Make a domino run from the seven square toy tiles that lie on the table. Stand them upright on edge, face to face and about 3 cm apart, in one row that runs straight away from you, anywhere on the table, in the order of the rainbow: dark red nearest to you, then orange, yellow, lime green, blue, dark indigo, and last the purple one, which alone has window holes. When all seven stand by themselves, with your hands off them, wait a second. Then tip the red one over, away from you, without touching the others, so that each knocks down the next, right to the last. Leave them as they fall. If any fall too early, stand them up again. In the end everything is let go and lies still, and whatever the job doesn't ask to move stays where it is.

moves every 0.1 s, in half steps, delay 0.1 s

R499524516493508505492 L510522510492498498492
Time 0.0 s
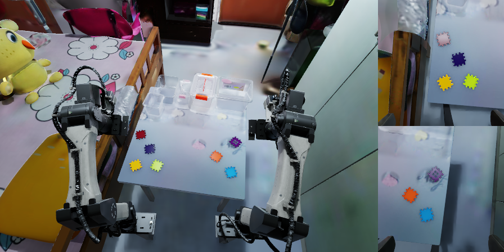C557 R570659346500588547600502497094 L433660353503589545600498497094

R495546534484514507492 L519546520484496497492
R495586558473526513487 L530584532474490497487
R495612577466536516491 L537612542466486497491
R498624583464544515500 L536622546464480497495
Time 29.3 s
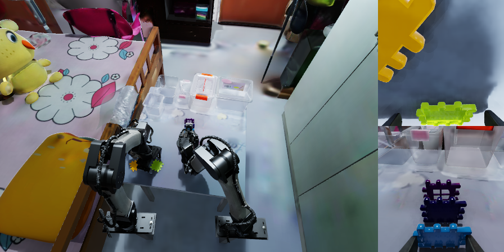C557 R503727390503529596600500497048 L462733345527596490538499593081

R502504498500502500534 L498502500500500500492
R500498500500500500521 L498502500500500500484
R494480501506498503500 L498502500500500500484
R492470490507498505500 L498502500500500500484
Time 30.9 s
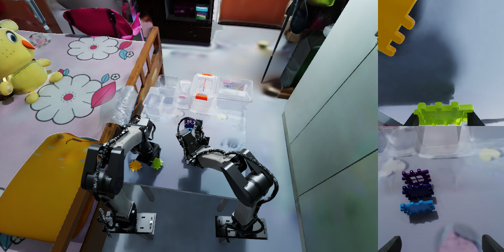C557 R513715376511561578598508480081 L463725346520598495545495589048

R542506433432508525500 L493416507548520544490
R537500434431508527500 L505424517549516542490
R535498434433508528500 L517426530553512541490
R534498429433508530500 L533426549560512536490
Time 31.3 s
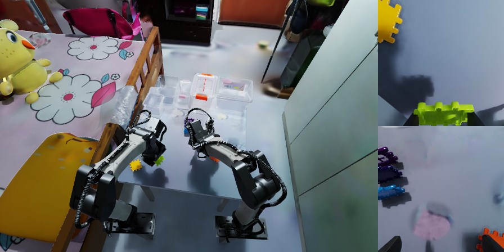C557 R522716370510583554594509468081 L466713345503599516561485577048

R533500427433508530500 L546418568569512532490
R531506427433508530500 L559418585574514527490
R528512428431508529500 L571418595579516522490
R526524428429508529500 L580426603580518520490
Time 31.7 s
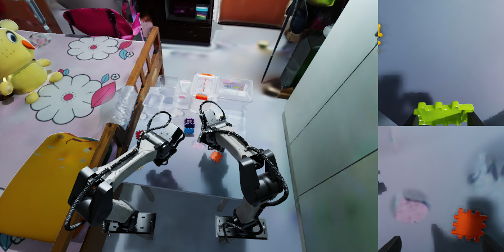C557 R531715365503595530590510457081 L475707348491592538576482562048

R525526425429506529500 L585438606578520519490
R518524430433504530500 L587448607575522521490
R511522435437502529500 L587450607576524519490
R499520445446500528500 L582454604576524519490
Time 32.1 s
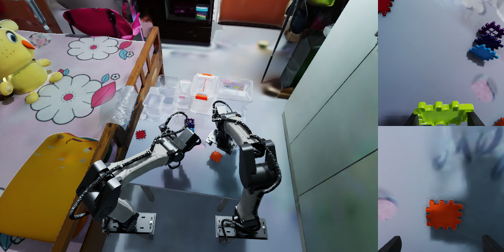C557 R539721359496600500584504445081 L488704359491577563588476542048

R489518451452500525500 L575462598576524519490
R481522464465496522500 L567464593578522519490
R477524473476496518500 L564460590580522516490
R477524483485494515500 L555450584583522512490
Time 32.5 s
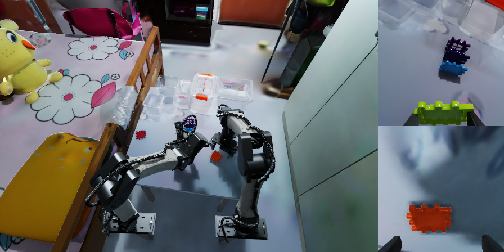C557 R541727356489598482582499443081 L498707370495557582596481519048

R478522490489494514500 L547440581586522511490
R478520498491496513500 L535446570580520509490
R479520504496496511500 L525458560574518508490
R478514510498496512500 L507482548558514507490
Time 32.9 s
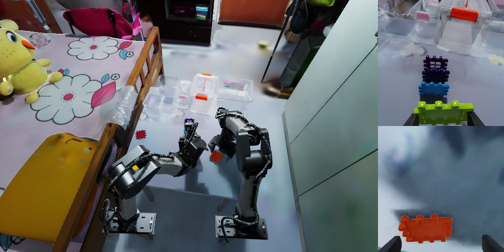C557 R541731355488597477582496443081 L506711378505535594600491498048

R477510514500496512500 L496500540542510506490
R477506514500496512500 L491514527521502498490
R478502510500496512500 L489532516503496493490
R478500506498496512500 L488528512498492487490
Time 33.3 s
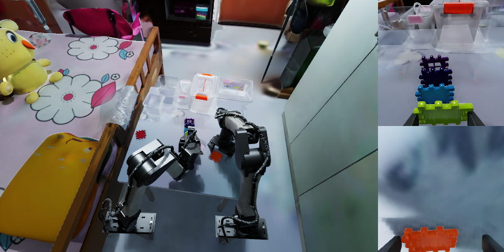C557 R540733357488597477582497443081 L505721382508527596600503491048

R479500502498496512500 L488522512500492488490
R480500500498496512500 L489510512503492486490
R480500498496496511500 L494502511505492487490
R480500498496496511500 L494500511504494489490
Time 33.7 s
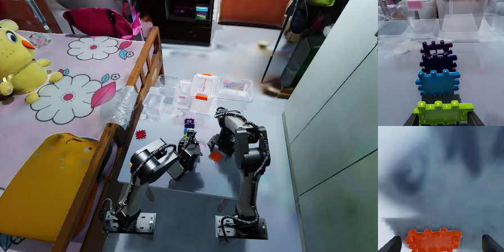C557 R540733358487597477582498443081 L504726382506530595600504492048

R482500497496496509500 L494504511504494491490
R487500493497496506500 L494504511504494491490
R491498492 L494502511504494491490
R497498493 L494502509502494492490
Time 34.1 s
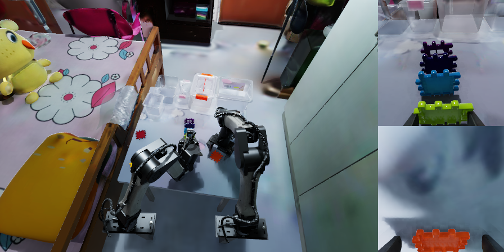C557 R538733358484596477583501444081 L504726382506530595600503492048

R499498494 L494502509502494492490
R501498494 L494502509502494492490
R501498494 L494502509503494494490
R501498494 L493502507503496496490
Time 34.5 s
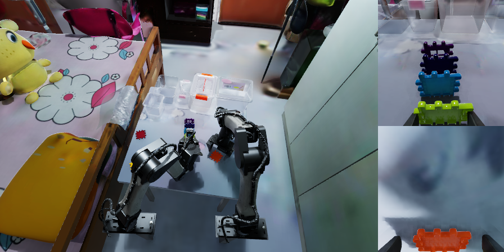C557 R538733358483596477583501444081 L504726382506529595600501494048

R501498494 L493502503
R501498494 L494502501
R501498494 L494502501
R501498494 L494502501
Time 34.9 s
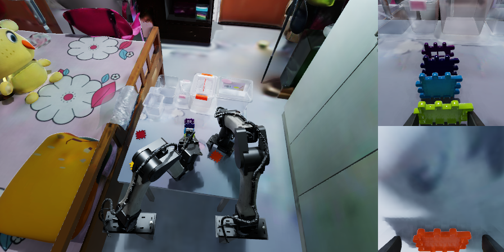C557 R538733358483596477583501444081 L504726383506528596600499494048

R501498496 L494502501
L494502499
L496502499
L496502499
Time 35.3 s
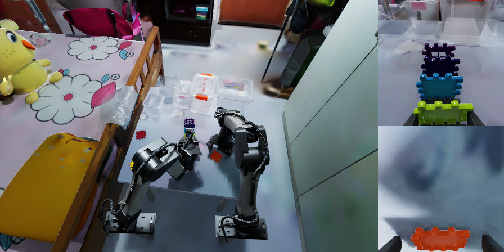C557 R538733358483596476583500444081 L503726383506528596600499494048

L496502499
L496502499
L496502499
L496502499
L496502499
hold
L496502499500498502535
L498502500498498502535
L502498498500500500522
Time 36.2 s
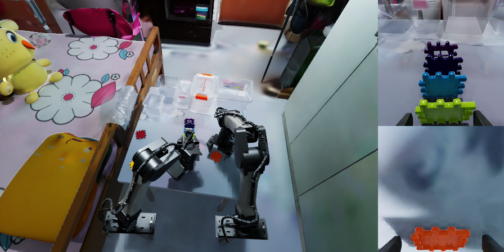C557 R538733358483596476583500444081 L502727383504529596600501496070

L510484500503502494500
L511474488505502493500
L510468478505502493500
L508452457505502493500
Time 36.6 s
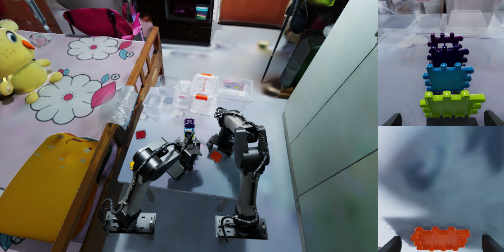C557 R538733358483596476583500444081 L500730382502532595600503497081

L515426446508502489500
L512416451501508494500
L503420466494510499500
L479438469480516510500
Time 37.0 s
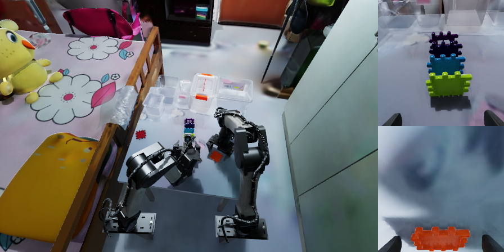C557 R538733358483596476583500444081 L500724374504532595600504494081

L465458463468524520500
L452476456458530526500
L448490451453536532500
L450504445448540535500
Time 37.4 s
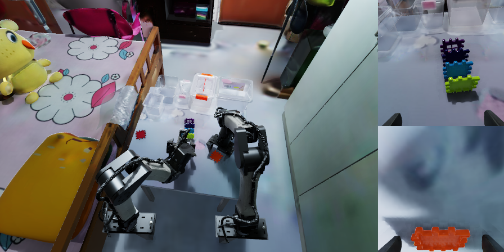C557 R538733358483596476583500444081 L493714370507543590599509488081

L446512441446542536500
L447514439446544536500
L450506441447546532500
L455494446450546529500
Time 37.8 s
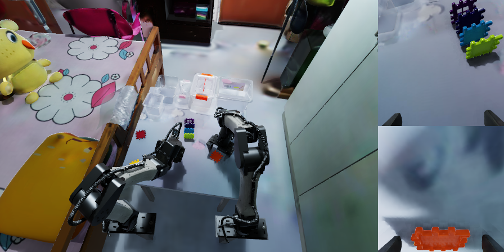C557 R538733358483596476583500444081 L481716364507566575594521472081

L459486447452546527500
L458486445452546525500
L456486445452546525500
L452486444453546523500
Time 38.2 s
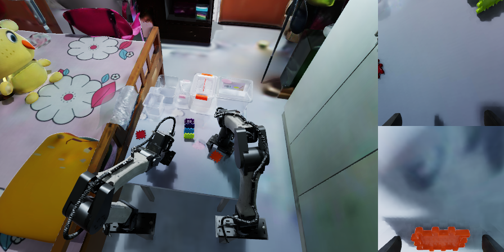C557 R538733358483596476583500444081 L470717358504584555585526454081

L452486444455546524500
L450490443455546524500
L450494443453546523500
L448500445451544523500
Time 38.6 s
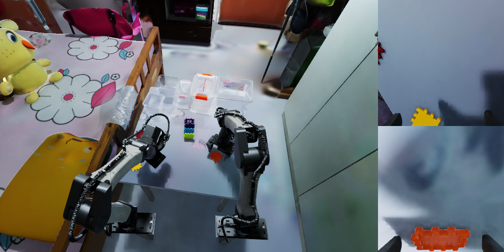C557 R538733358483596476583500444081 L459717352498594535573525437081

L447502447449544523500
L447504447449544523500
L443506448449542523500
L446508451453540523500
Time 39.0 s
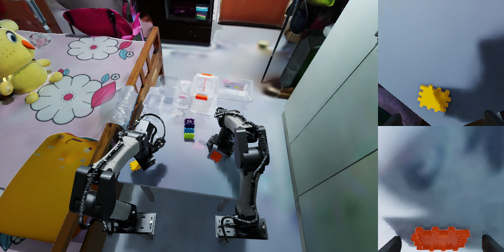C557 R538733358483596476583500444081 L449719347489599513559517421081

L448510455457536524500
L460512466461534521500
L469514473466528518500
L482518488477522512500
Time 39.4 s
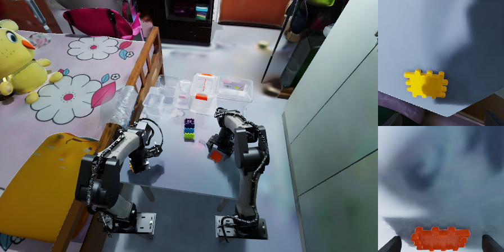C557 R538733358483596476583500444081 L442724341478597495546506411081

L490522498487514506500
L497522507492510500500
L499524514496506499500
L501524515496506497500
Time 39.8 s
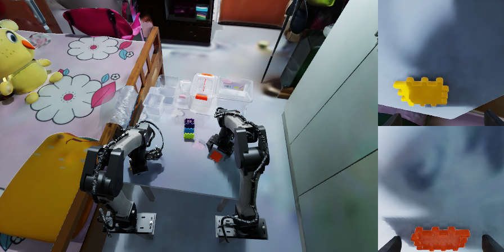C557 R538733358483596476583500444081 L440729341473596489541501409081

L503520515498506498500
L503514517
L503510517
L503504515
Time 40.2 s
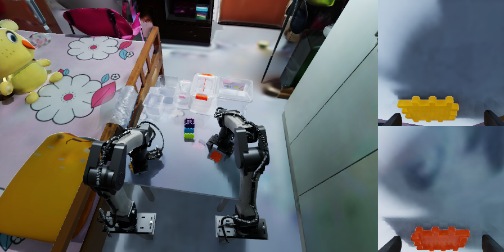C557 R538733358483596476583500444081 L440733344473596489540501408081

L503498517
L503496515
L503496515
L504496513
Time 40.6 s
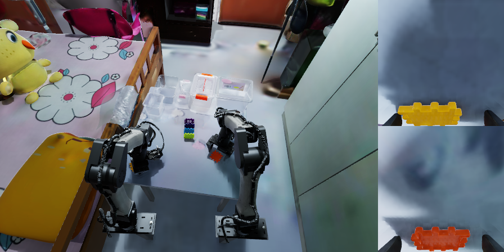C557 R538733358483596476583500444081 L440734344473595488540500408081

L504496513
L504496513
L504496513
L504496511
L503496507
